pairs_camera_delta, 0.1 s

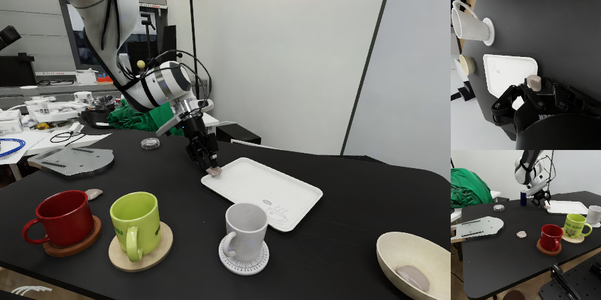R -52 54 708, 37 93 -1, -63 26 73, 54. Camera 392, 3 -90 -43

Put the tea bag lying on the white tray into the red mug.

position x=+8 y=+0 z=+8 rotation rx=-0.5 ry=+1.3 rz=-2.8 grip=-1
